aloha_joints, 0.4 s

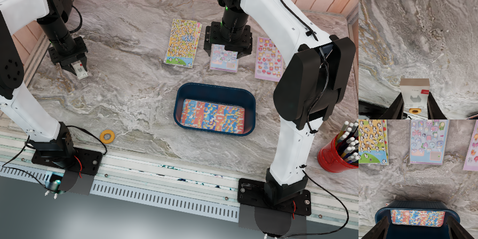R joints 31 114 110 -80 2 28, 348 -102 159, 11 2 -99, 6 -100 -2, 79. L joints 10 95 69 -70 5 -28, 265 336 81, -9 -10 -99, 62 -79 2, 30. Camera -145 -60 725, 42 8 -91, 18 -98 0
[0.172, 1.663, 1.206, -1.214, 0.085, -0.488, 0.33, 0.544, 1.988, 1.925, -1.399, 0.040, 0.485, 0.86]

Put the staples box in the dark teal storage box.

[-0.086, 1.569, 1.207, -1.260, 0.081, -0.559, 0.28, 0.465, 1.758, 1.762, -1.352, 0.068, 0.269, 0.83]
